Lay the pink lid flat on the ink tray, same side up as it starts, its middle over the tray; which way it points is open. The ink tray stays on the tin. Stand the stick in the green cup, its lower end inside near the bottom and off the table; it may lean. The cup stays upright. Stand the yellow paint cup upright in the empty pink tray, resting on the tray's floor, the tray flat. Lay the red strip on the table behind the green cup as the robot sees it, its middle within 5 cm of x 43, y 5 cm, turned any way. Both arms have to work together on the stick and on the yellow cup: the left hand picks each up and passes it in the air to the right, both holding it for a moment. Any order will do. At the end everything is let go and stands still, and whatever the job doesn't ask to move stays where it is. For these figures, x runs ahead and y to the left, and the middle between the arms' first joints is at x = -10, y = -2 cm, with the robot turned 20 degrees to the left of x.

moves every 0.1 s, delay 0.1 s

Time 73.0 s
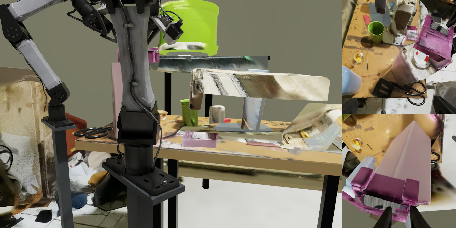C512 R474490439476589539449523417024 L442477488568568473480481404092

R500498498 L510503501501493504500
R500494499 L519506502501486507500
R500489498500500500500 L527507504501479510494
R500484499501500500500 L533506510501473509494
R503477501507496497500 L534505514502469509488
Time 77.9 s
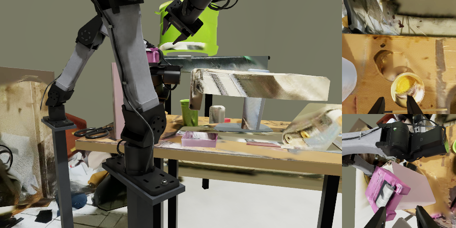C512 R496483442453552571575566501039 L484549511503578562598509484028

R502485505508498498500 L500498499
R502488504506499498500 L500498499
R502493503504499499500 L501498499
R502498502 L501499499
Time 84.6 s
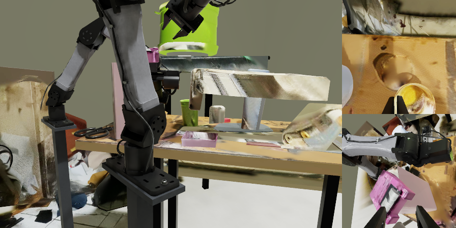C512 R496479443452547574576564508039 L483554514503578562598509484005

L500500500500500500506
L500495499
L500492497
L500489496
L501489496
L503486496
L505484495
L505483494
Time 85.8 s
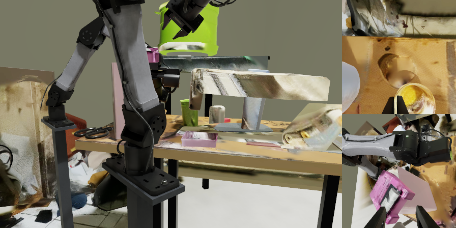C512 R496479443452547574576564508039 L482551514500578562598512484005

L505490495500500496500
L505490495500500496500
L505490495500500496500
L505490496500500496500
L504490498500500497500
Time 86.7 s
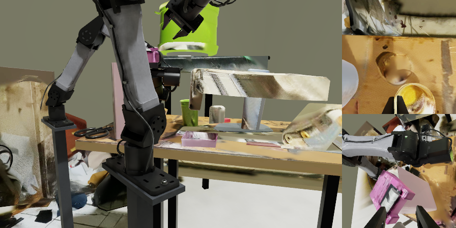C512 R496479443452547574576564508039 L483550512502578562598511484005

L501495500
L500498500
hold
hold
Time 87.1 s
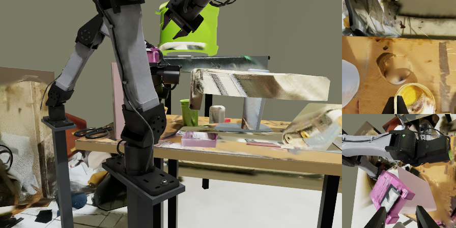C512 R496479443452547574576564508039 L483549512503578562598509484005

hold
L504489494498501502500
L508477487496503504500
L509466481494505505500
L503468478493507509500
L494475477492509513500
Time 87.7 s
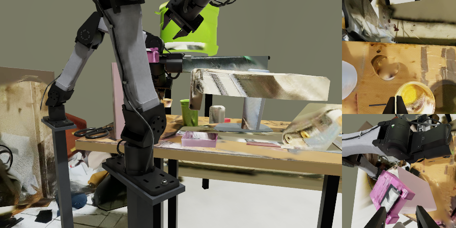C512 R496479443452547574576564508039 L489537509508579561598504482002

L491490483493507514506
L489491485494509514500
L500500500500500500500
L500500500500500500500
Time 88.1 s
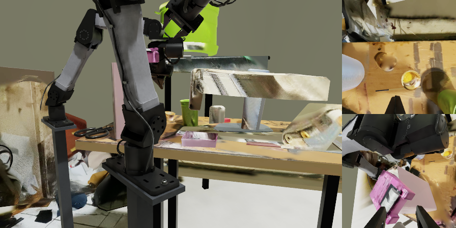C512 R496479443452547574576564508039 L489526505509581558597507476000

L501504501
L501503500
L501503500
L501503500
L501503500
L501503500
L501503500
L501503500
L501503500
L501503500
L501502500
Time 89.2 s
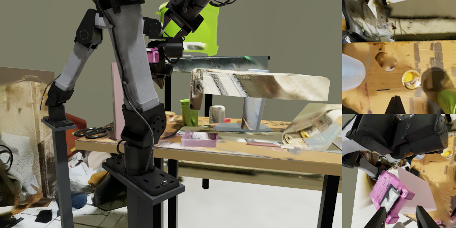C512 R496479443452547574576564508039 L489526505509581558597507476000

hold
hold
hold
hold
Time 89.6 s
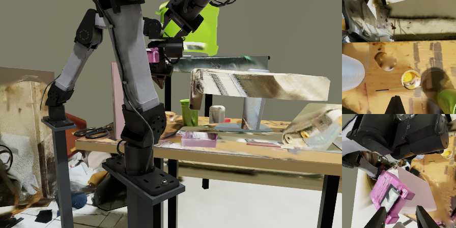C512 R496479443452547574576564508039 L489526505509581558597507476000

hold
L503507499499508502514
L506514498498516503510
L508517497497523504513
L514516495495527503507
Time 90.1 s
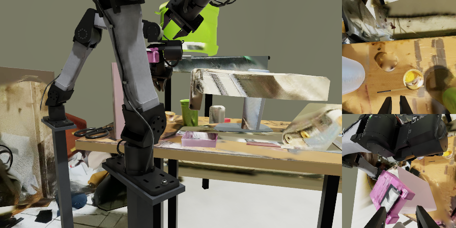C512 R496479443452547574576564508039 L488530505510581557594510469012

L518515494494529502514
L519516495494530502510
L518518497495531501505
L517518498496531501500
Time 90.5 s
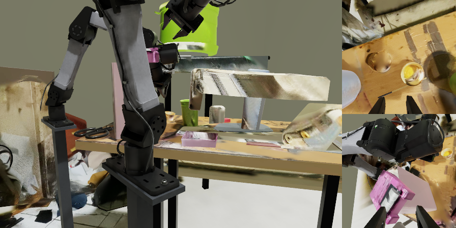C512 R496479443452547574576564508039 L489536504519584551583514446027

L517517501497531499500
L517514502498529497500
L516509501498524496500
L517505501498521495500
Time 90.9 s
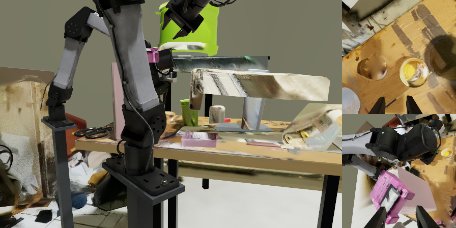C512 R496479443452547574576564508039 L488544506527586543565517426027

L518502501498517494500
L515501502498515494500
L513501503498513494500
L512500502498512495500
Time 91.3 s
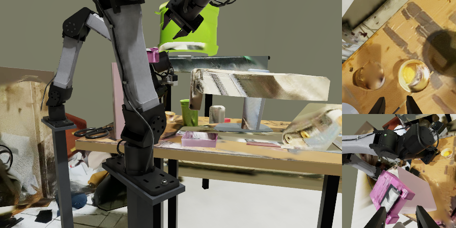C512 R496479443452547574576564508039 L489547508533586539554517418027

L513500502498512495500
L513499502498511495500
L512498500498508495500
L512496498498506495500
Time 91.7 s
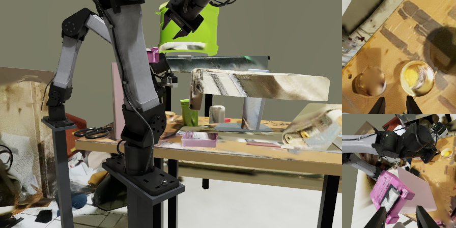C512 R496479443452547574576564508039 L489549509536586537548517414027

L512494497497505495500
L511494497497504495500
L509495497497503496500
L509495498497503496500
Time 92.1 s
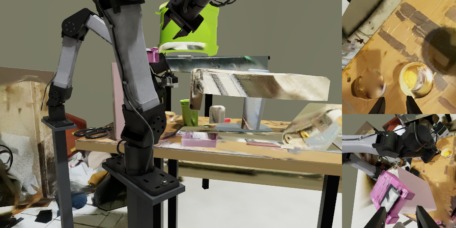C512 R496479443452547574576564508039 L490549509538585535546516412027

L508496498498502496500
L506497499499502497500
L503498499
hold
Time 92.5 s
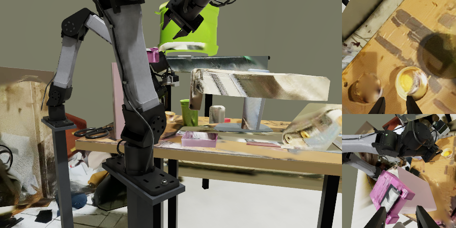C512 R496479443452547574576564508039 L491548509542585533544513411027

hold
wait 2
L502506503
L505510505501499500500
L507513506
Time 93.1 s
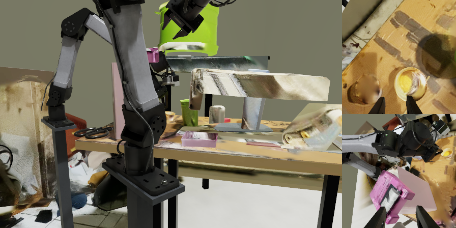C512 R496479443452547574576564508039 L492548509543584533544512411027

L506516505501499500500
L504518503
L503522503502500503500
L503524503502500504500
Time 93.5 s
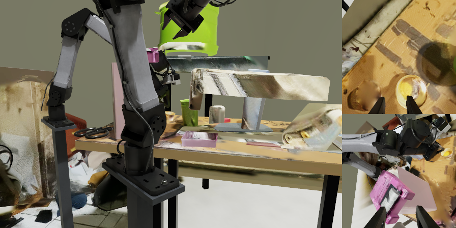C512 R496479443452547574576564508039 L494547510546582533545511411027

L503525504502500504500
L501523505502499504500
L501522505501499504500
L500521504501499504500
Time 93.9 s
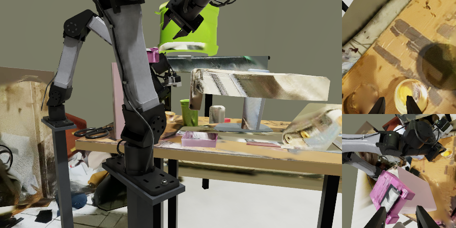C512 R496479443452547574576564508039 L495549511546582534545511411027

L499520503501499504500
L499519502501500504500
L499519502501500504500
L498519502501500505500
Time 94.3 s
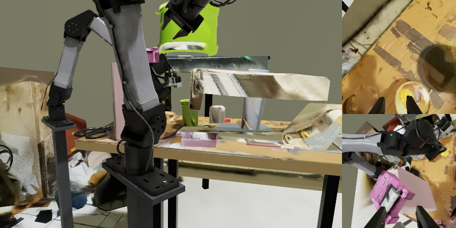C512 R496479443452547574576564508039 L496550511547582534545511411027

L498519501501499505500
L497516501501499504500
L499507501
hold
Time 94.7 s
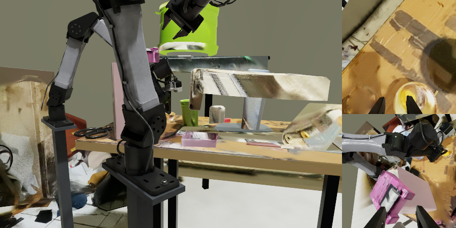C512 R496479443452547574576564508039 L495554511543584534544513411027

hold
hold
hold
hold
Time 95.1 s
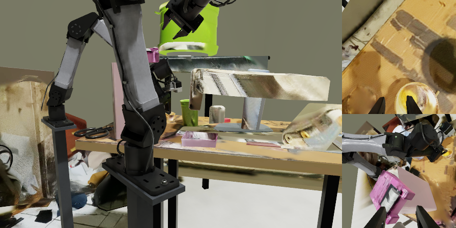C512 R496479443452547574576564508039 L495555512543583535545514412027

hold
hold
hold
R500500500500500500522 L500500500500500500495
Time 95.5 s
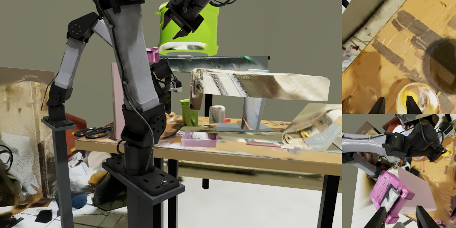C512 R496479443452547574576564508039 L495554512543583535545514412027

R500500500500500500522 L501500500500500500495
R500500500500500500512 L500500500500500500492
L501499500500500500492
L500500500500500500492
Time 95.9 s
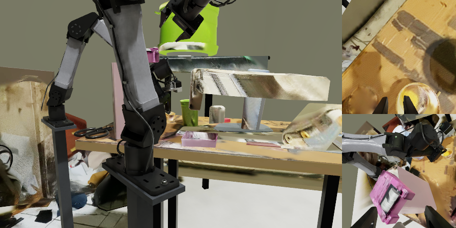C512 R496479443452547574576564508060 L495554512543583535545514412018

L500500500500500500493
L500500500500500500494
L501500500500500500495
L500500500500500500495
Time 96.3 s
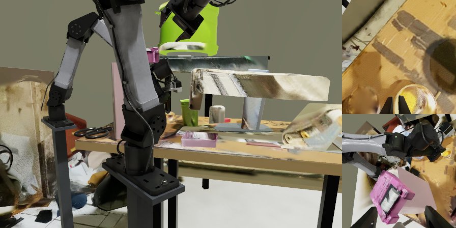C512 R496479443452547574576564508060 L495554512543583535545514412008

L500499500500500500495
L500500500500500500495
L501500500500500500495
L500500499499500500495
L499495498499500500506
L497492497
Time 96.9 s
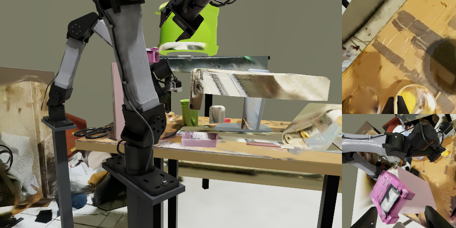C512 R496479443452547574576564508060 L495554512543583535545514412006

L496490495
L496489496
L495487495
L494484494
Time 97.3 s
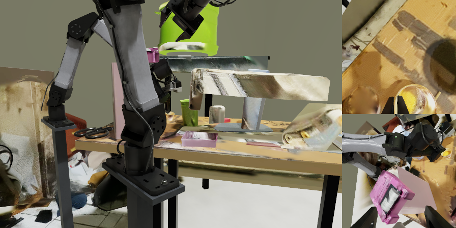C512 R496479443452547574576564508060 L495554512543583535546514412006

L493482493
L492479493
L494479494
L496480495
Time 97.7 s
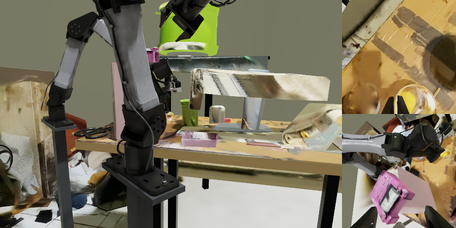C512 R496479443452547574576564508060 L493554511541584535545515412006

L498480496
L499480496500501497500
L500480496500501497500
L500480496500501497500
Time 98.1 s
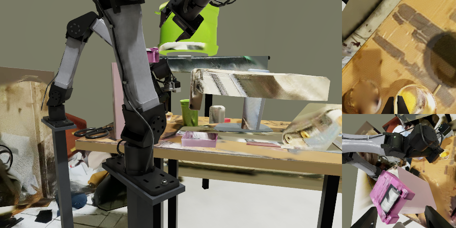C512 R496479443452547574576564508060 L493554511540585535545515412006

L500482497500500497500
L500489498
L500496499
hold
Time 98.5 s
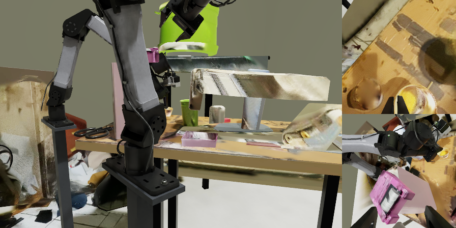C512 R496479443452547574576564508060 L493549510543583535545513412006

L500502501
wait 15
L504495495498507500500
L507489491496515500500
L509478487494521499500
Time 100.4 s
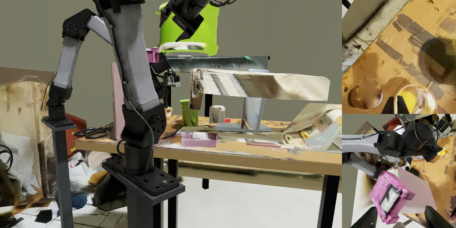C512 R496479443452547574576564508060 L493548510543583534544514411006

L508470484493525499500
L503458485492525498500
L498448484492525498500
L494449484493522498500
